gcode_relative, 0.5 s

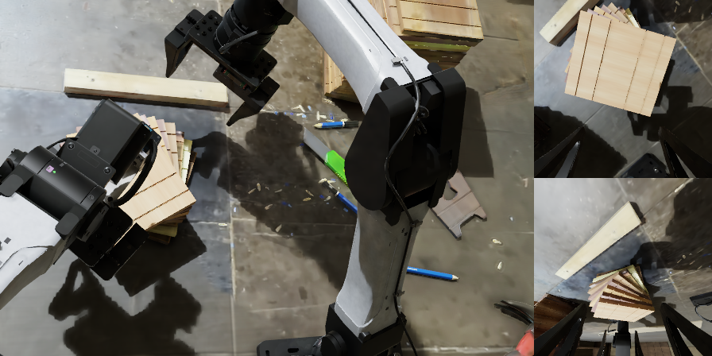R 333 -65 114, -20 21 -96, -66 -75 -2, 95. L 172 88 109, 23 -23 -94, -71 -70 -1, 95. Camera -122 200 972, 35 -34 -87, -13 -94 31

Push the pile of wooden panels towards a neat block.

T1 G91 G1 X-0.5 Y-0.2 Z-1.1 A0.0 B0.0 C-0.3 S94.6
T2 G91 G1 X-0.4 Y-0.3 Z-1.2 A0.1 B0.3 C-0.2 S94.6
